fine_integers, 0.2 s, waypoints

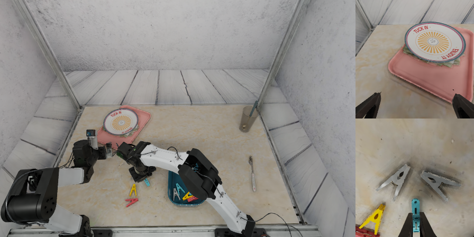R 248 101 36, 12 8 -99, 55 -83 0, 11. L 390 326 89, 89 5 -45, 4 -100 -2, 93. Camera -153 -57 875, 67 0 -74, -1 -100 0
24806,10063,3593,-29633,-8957,-2131,1126,38987,32629,8900,-26462,-432,-16192,9345

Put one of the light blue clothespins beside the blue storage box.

24878,10111,3696,-29680,-8971,-2219,2398,39008,32623,8937,-26455,-430,-16211,9345
